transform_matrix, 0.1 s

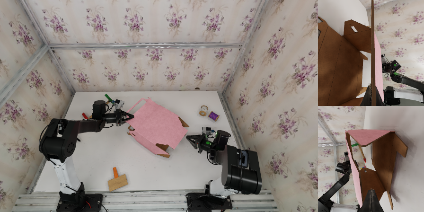R 294 -231 96, 58 77 -26, -17 -20 -97, 0. L 408 87 140, 22 -96 -20, -18 -24 95, 3. Camera -141 -57 885, 65 -1 -76, -1 -100 1
right matrix: 0.795 -0.166 0.584 0.294 -0.607 -0.201 0.769 -0.231 -0.010 -0.965 -0.260 0.096; gripper: 0.000
left matrix: 0.959 -0.183 0.215 0.408 0.168 -0.242 -0.956 0.087 0.227 0.953 -0.202 0.140; gripper: 0.003

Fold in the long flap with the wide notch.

right matrix: 0.790 -0.151 0.595 0.309 -0.613 -0.202 0.764 -0.215 0.004 -0.968 -0.252 0.097
left matrix: 0.972 -0.105 0.213 0.401 0.178 -0.271 -0.946 0.092 0.156 0.957 -0.244 0.114; gripper: 0.000
